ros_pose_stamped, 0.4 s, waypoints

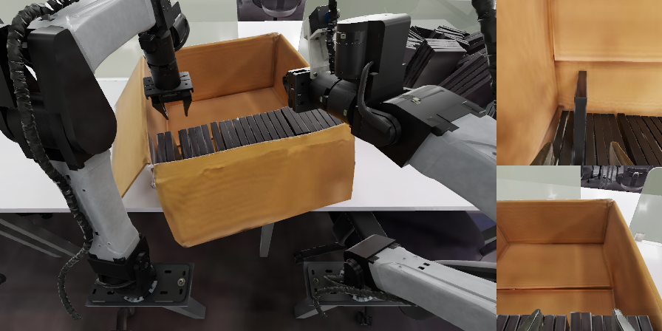R 311 -104 291, 90 27 -34, 29 -96 1, 54. L 353 179 172, 3 6 -100, 31 -95 -5, 44. Camera -95 -5 546, 60 1 -80, 0 -100 -1
right_pose: {position: {x: 0.3109, y: -0.1037, z: 0.2909}, orientation: {x: -0.810, y: -0.122, z: -0.567, w: 0.081}}
right_gripper: {position: 0.0542}
left_pose: {position: {x: 0.3533, y: 0.1792, z: 0.1723}, orientation: {x: -0.987, y: -0.157, z: -0.018, w: 0.028}}
left_gripper: {position: 0.0444}

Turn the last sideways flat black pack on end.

right_pose: {position: {x: 0.3115, y: -0.1034, z: 0.2917}, orientation: {x: -0.809, y: -0.122, z: -0.569, w: 0.081}}
right_gripper: {position: 0.0554}
left_pose: {position: {x: 0.3580, y: 0.1814, z: 0.0976}, orientation: {x: -0.980, y: -0.143, z: 0.136, w: -0.018}}
left_gripper: {position: 0.0454}
